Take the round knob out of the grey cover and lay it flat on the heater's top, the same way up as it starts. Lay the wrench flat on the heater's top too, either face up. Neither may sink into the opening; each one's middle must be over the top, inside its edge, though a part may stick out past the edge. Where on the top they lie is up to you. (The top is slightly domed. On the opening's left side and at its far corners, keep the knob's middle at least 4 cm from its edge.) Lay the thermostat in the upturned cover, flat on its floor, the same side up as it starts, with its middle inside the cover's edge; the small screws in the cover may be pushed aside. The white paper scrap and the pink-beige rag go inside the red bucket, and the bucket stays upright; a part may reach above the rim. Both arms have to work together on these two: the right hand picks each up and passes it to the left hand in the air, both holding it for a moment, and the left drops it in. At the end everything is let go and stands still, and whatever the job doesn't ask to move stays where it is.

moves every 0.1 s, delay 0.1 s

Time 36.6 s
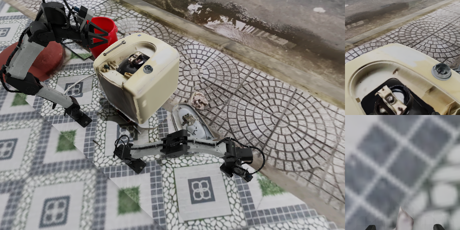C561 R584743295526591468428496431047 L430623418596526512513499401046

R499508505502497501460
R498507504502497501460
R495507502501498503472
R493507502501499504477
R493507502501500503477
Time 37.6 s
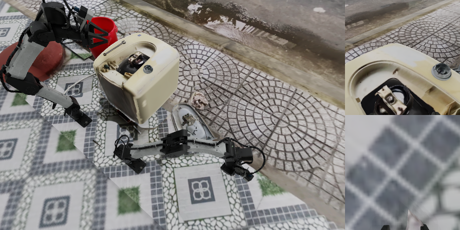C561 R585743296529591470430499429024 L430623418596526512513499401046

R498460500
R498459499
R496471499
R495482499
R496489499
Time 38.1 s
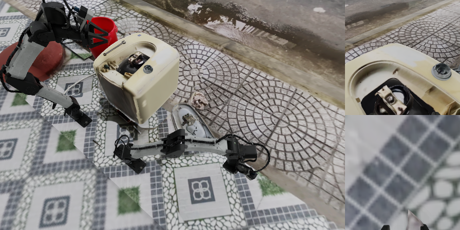C561 R585734297528592471430499429024 L430623418596526512513499401046

R498489498
R501488498
R501487498
R502489498
R500493498
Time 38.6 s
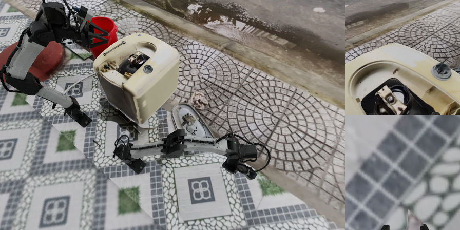C561 R584733297527592471430498429024 L430623418596526512513499401046

R500496498
R500498499
R500498498
R501499498
R500499498
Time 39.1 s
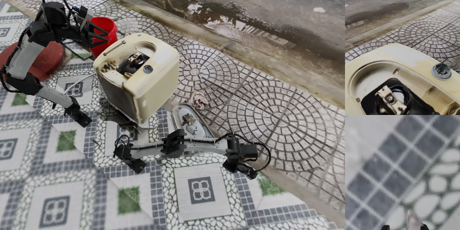C561 R584732297527592471430498429024 L430623418596526512513499401046

hold
R496491506
R491484514501500500490
R479468527502499500490
R468451541504498499490
R458431552505498496490
R456417555506498493490
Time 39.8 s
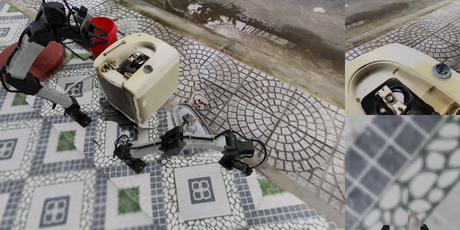C561 R577731303521594472431494427024 L430623418596526512513499401046

R451419553507498492490
R446431550508498493490
R442443551509498494490
R443446553510497493490
R447445556511495490490
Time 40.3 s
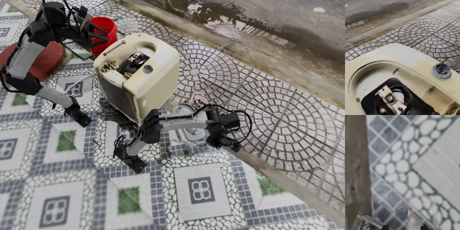C561 R560705323531592477436503424024 L430623418596526512513499401046

R448442556512494488490
R448441555514493486490
R449442554515492485490
R448443552517491484490
R449443552519490484490
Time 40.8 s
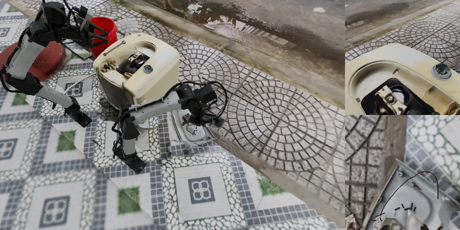C561 R539682347548587494449522417024 L430623418596526512513499401046

R450443551521489483490
R451441551522488483490
R450441551524487482490
R451440552526486482490
R449441552527485483490
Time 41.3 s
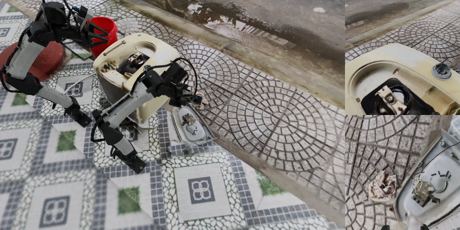C561 R521664364561578517468543416024 L430623418596526512513499401046

R450439551529484484490
R450440552529483485490
R450440551530483486490
R448441552531483488490
R447441552533484490490
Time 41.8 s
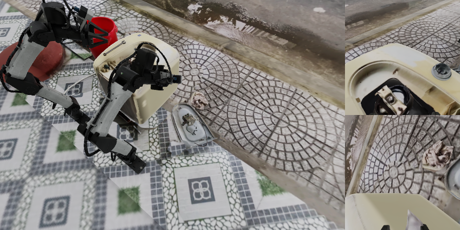C561 R496646388561558554499569427024 L430623418596526512513499401046

R446442551536485494490
R445443551539486497490
R443447551541487502490
R441449551543487506490
R439452547543487511490
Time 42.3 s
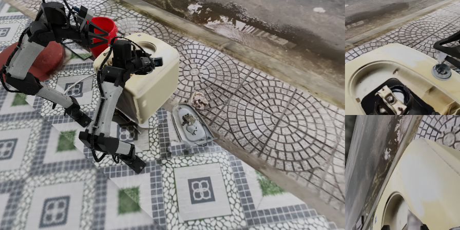C561 R475638408547539579512586450024 L430623418596526512513499401046

R438453543544487515490
R447456531539489515490
R457460522534491514490
R476464511526495510490
R488469505520498507490
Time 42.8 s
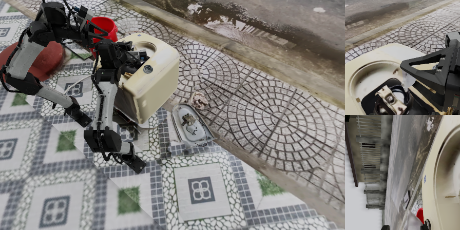C561 R454633423530517594504598481024 L430623418596526512513499401046

R496473501515499504490
R496479499512499503490
R495482499510498502490
R495484499509498502490
R496485499508498501490
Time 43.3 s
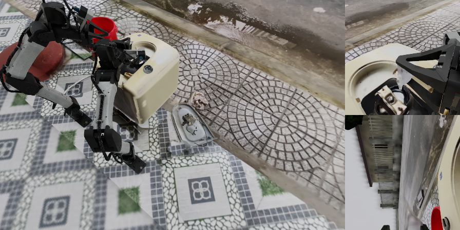C561 R453630424530510595500599490024 L430623418596526512513499401046

R496485498507498501490
R497487497506498501490
R497490497504498500490
R498494497
R499495497
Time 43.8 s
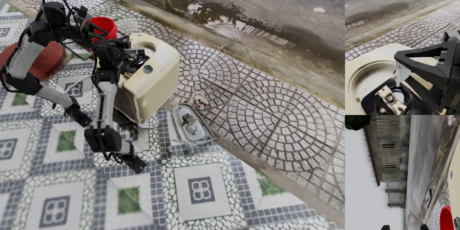C561 R452627424529505595499600495024 L430623418596526512513499401046

R499497496
R499497496
R499498497
hold
hold
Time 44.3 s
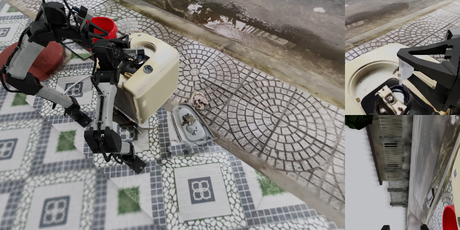C561 R452626423529503596499600497024 L430623418596526512513499401046

R500502501
R500502501
R501502501
R501502501
R501502501
R501502501
R501502501
R501502501
R501502501 L510504505500500500491
R501502501 L521507510500500500491
R501502501 L531509513500500500495
L537513515
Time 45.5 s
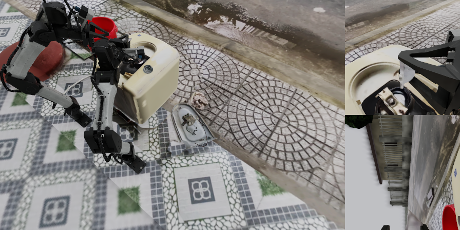C561 R452626423528503596500600497024 L433624420596526512513499401038

L534512512
L528508508
L522504504
L518504503
L514504503
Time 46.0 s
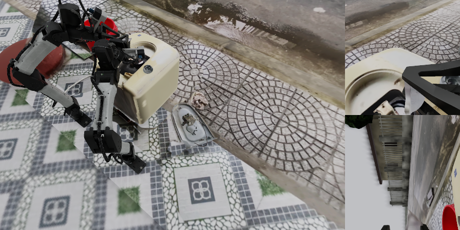C561 R452626423528503596500600497024 L442626422596526512512499401038

L510504503
L508504503
L507504502
L507504502
L506505501
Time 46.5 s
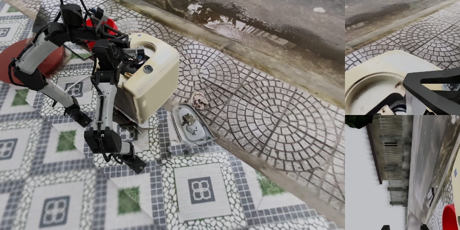C561 R452626423528503596500600497024 L444626422596526513513500401038

L504504501499500500463
L502503500499500500463
L501502500500500500485
L500500502500499500492
L499500501500500500492
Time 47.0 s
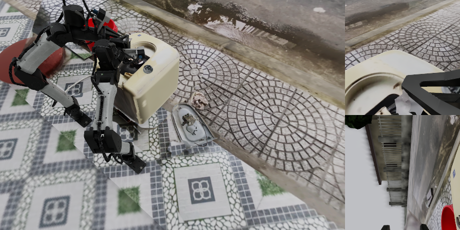C561 R452626423529504596500600496024 L445627422596526512513499401009

L499500501500500500492
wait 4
R499499500500500500525
R500499500500500500525
R500499500500500500522
hold
hold
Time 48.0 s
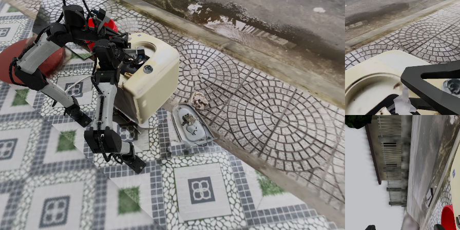C561 R452626423528504596500600496048 L445627422596526512513499401009

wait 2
R500498488 L490498500
R501497476500501499500 L480495500
R514498461494504490540 L460497510499493502492
R528497447488506481540 L443499516497489504492
R541499448482508473528 L435506527495483506492
R548504455476509469508 L437514535493479508492
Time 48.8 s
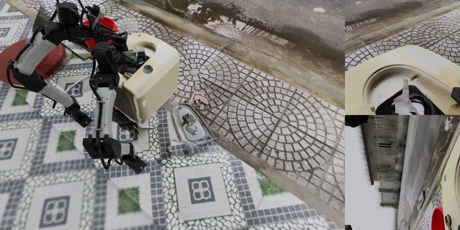C561 R456625414532507594509599490088 L435627431593527524525498403009

R551512466470508469500 L449527543490478511492
R554519471466506470500 L457537550487477512492
R562530478464506477500 L462541555487476512492
R566541485464505485500 L465542560486476512492
R566551491466503493500 L466543561486477512492
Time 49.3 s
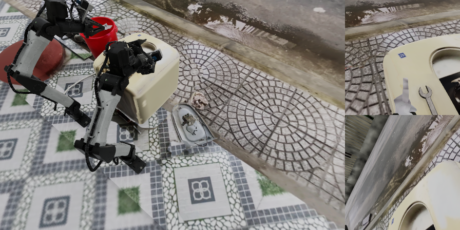C561 R482627401552524582536582454093 L416633452579537549555495417009

R563554492469501498500 L465542561487477511492
R558554495472498502500 L463535559489477509492
R555553497474497503500 L461528556491478507492
R550556501475493504500 L460524556493479506492
R547561504475491505500 L460525556493479506492
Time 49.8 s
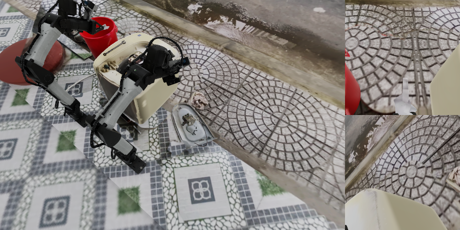C561 R510649399556553564532558425093 L403651479555555563578492438009

R544564507475487504500 L462527557494480506492
R542565509475485503500 L463526558495481505492
R539567511475481501500 L463526559497482504492
R538567512476478499500 L463524561499483504492
R535569514476473496500 L463525560500483503492
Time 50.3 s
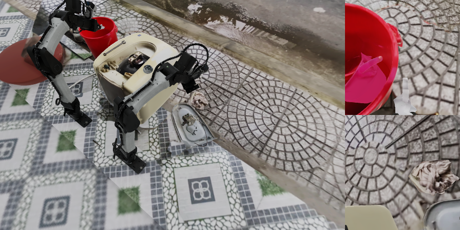C561 R530676404543575550541533415093 L388666502534566567592494460009

R534570515475470494500 L464525561501484503492
R529570515476468493500 L465527558501485503492
R526571514477467493500 L467527557501485503492
R518560508481472495500 L473521545502488502492
R514548503485477496500 L479515534502490501492
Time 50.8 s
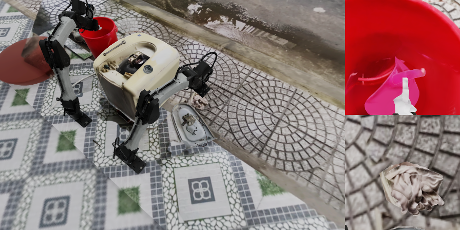C561 R543704413531586540571507430093 L376682525517570569598498478009

R507527498491486498500 L487503519503494501492
R504511496495492499500 L492492512504496500492
R502503495497497500500 L496489508504498500492
R501503495 L497489506503498500492
R500508494498500502500 L497491505502498500492
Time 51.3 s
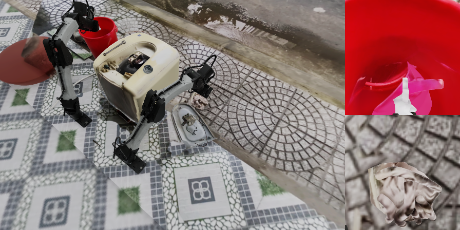C561 R545711414529588538582498442093 L372687531512570570599499484009

R499511493497501503500 L497493505
R499510494497501503500 L497497503
R498510495498501503500 L497503500
R498508497 L498506499
R499503499 L498505498
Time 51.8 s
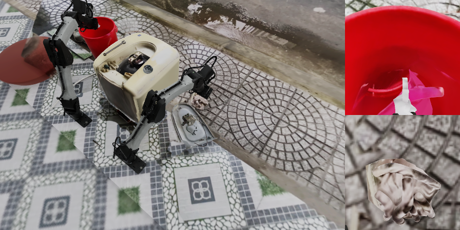C561 R545713413527589536582498442093 L371684533511567573599500485009

R499502499 L500504497
R499502499 L500502497
R499502499 L500501498
hold
hold
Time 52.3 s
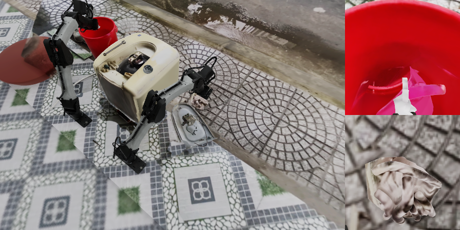C561 R545714413527589536582499442093 L371685532511569572599500485009

hold
hold
R501509503499499500500 L500498500501500500540
R502519505 L500498500501500500540
R505539509498498501500 L500498500501500500540
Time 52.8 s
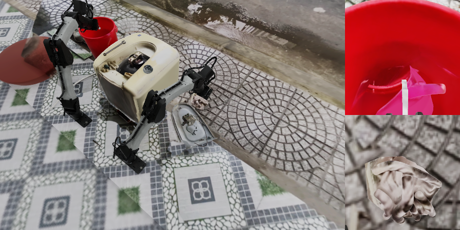C561 R545714412526590535582499442093 L371685532511569572599500485033

R508555513497497502500 L500499500501500500514
R510554517498496500500 L500498500501500500507
R510545517500496498500
R510527515502496495500
R511515515504497494500
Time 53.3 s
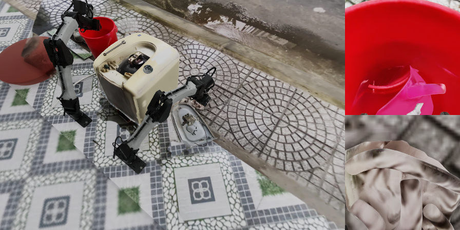C561 R545735413519594529582501443093 L371685532511569572599500485060

R510511514504497494500
R509514513503498495500
R507515511503498495500
R506514510503498496500 L500497500
R505511510502498496500 L500496500
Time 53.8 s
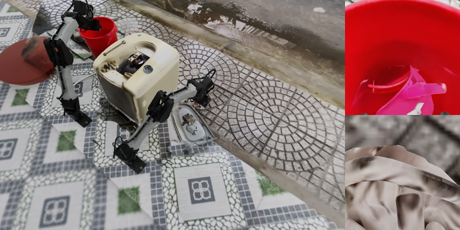C561 R547740414521593531582500443093 L371686532511569571599500485060

R504507509502498497500 L500496500
R504507508501498497500 L500496499
R503507508501498497500 L500496499
R503507509501498497500 L500497499
R503507508502498497500 L500495499
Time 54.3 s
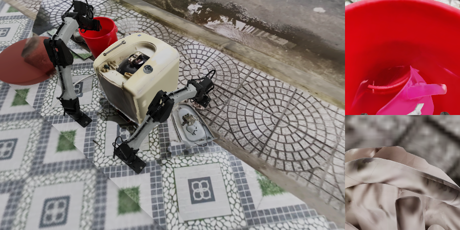C561 R547740414522593531582500443093 L371686532511569571599500485060

R503507508501498497460 L500495499
R501507506501498498460 L500496499
R498508505500498500460 L500496499
R493519498496499503460 L500496499
R493521493495500504460 L500497499
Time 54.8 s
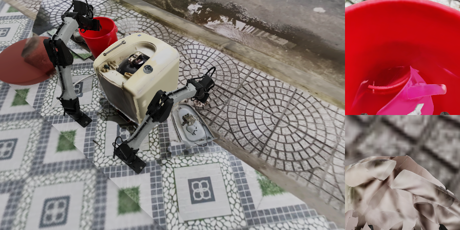C561 R550737418527589537584498445051 L371685532511569572599500485060

R493521493495500504460
R493521493495500504460
R493510493495500505490
R492498493494500505490
R492474494495500505490
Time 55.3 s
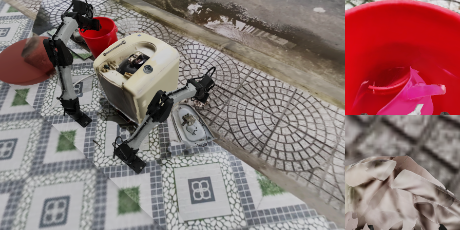C561 R550736418526589537584498445051 L371685532511568572599500485060

R492451493496501504490
R492428494501501500490
R491414493507501496490
R489423492508500496490
R489422492510500495490
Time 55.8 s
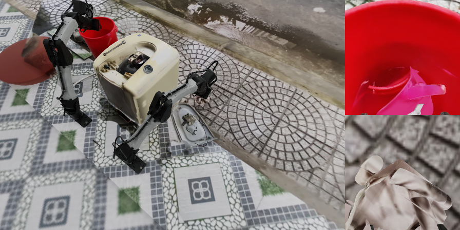C561 R550726419526589537584498445051 L371685532511568572599500485060

R491429494510500495490
R492440495508501496490
R493452496506501497490
R494460496505501497490
R495460495505501497490
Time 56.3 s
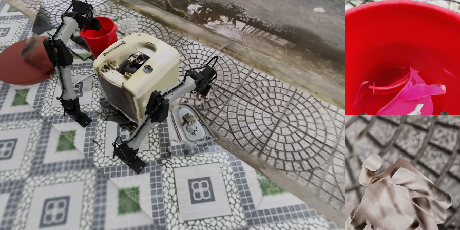C561 R549717419528587541584498446051 L371685532511568572599500485060

R495460495505501497490
R495460496505501497490
R496465496504501497490
R498476497503501498490
R500489498
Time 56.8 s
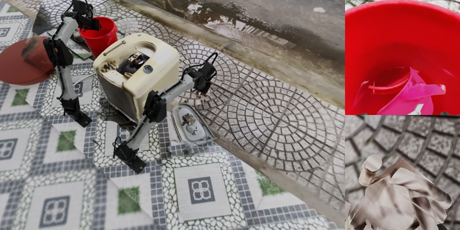C561 R548708418530584544584498446051 L371685532511568572599500485060

hold
R501504499
R502503500
R503503501
R502502501
R502502501
R502503501
R502502501
R502502501
R502502502
R499492501501500498490 L506495492499500495535
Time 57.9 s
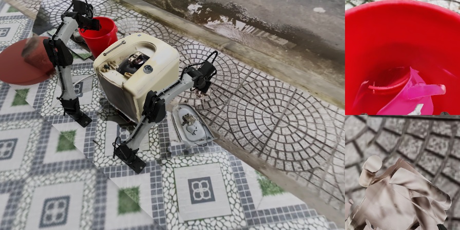C561 R547706417530584545584499445051 L371685532511568572599500485060

R497482500502500497490 L511488484499500490535
R491460497505501493490 L522476466498500481518
R485438495508502489490 L533464450497501472500
R479415492512503485490 L541454439497502466500
R479400491515504481490 L549451435496503462500
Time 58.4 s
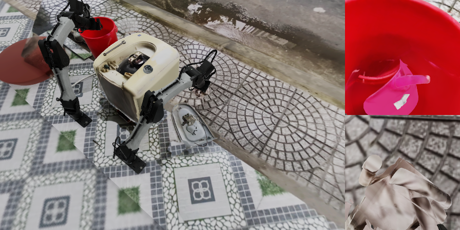C561 R544696415533582547583498444051 L375676520520566572598481490094

R477400494516503480490 L553456434495505461500
R475409495516503481490 L553462435493507460500
R474419496515502482490 L551464436492509461500
R474424496515502482490 L550460438493510461500
R474421497517502481490 L550456438493512462500
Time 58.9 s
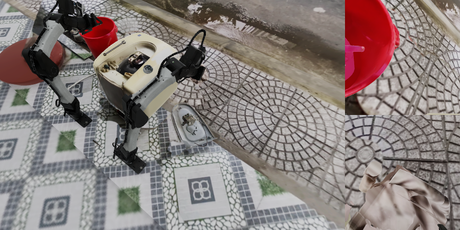C561 R535663411548564560581493442051 L388659496547556569582444489094

R472417496519501480490 L550455436493514463500
R467415497520500481490 L549454435493517464500
R463415497520498482490 L548455435492519465500
R454422500520495484490 L547456433491521467500
R448427503520492487490 L545456432490522469500
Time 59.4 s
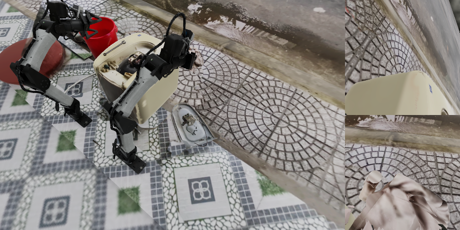C561 R519634410556539573582489444051 L405641468577532555547413485094

R437436507518487490490 L542459429488525471500
R430446511516483494490 L539462427486527473500
R424458516513479498490 L538469425484529475500
R420466519511476500490 L537474425483531478500
R417473519509475502490 L530481437485527483500
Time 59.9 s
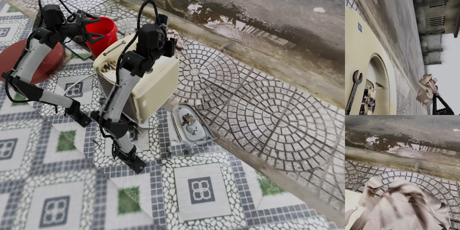C561 R496619415542526587591492459051 L418628443595512530516402491094

R415479518507474503490 L522484451487523487500
R417485514505474504490 L513490471492515492500
R419489511503474504490 L508494485496510495500
R434491506502479504490 L506497492498506497500
R447491502502484503490 L505500494500505498500
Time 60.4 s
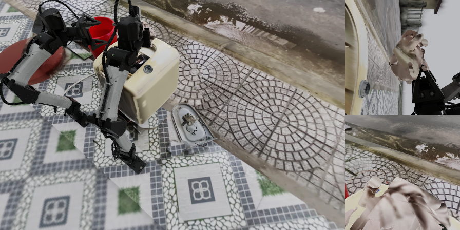C561 R465615424509523597600498491051 L423623429599502510502400502094

R469493500502490502490 L505501495500505499500
R483497500501495501490 L504501495501505499500
R492498499 L504500496501504499500
R494497499 L503501498
R494497499 L503502499
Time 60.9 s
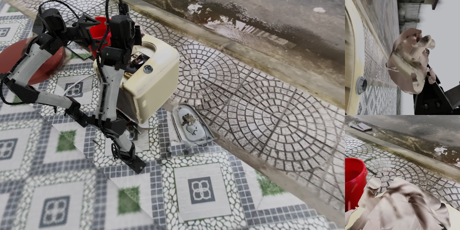C561 R456614424499522598600500501051 L424623427600501507501400502094

R494497499 L502502501
R494497499 L501502502
R496497499 L501502502
R498497499 L501503503
R500497499 L501502503
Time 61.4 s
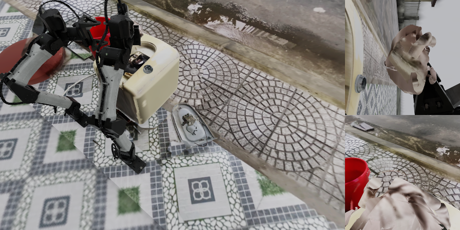C561 R454614424497522597600500503051 L424623427600500505500400501094

R500498499 L501502503
R500498499 L501502502
R500498499 L500501502
R500498499
hold
